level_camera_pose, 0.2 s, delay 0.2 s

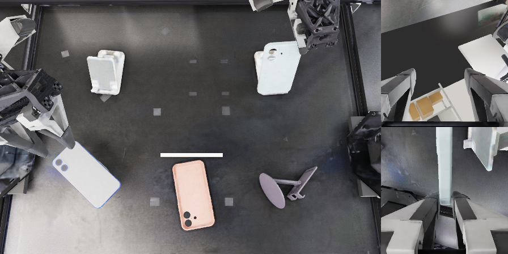R 211 605 337, 6 95 -29, -6 30 95, 11. L -202 483 113, 50 74 -45, 86 -50 13, 49. Camera 805, -1 96 28, 100 1 0
R553651334506595471494530595011 L450621278550574455586450513049

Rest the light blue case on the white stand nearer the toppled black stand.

R556656338505593463494538592000 L451623279547576455588453513050
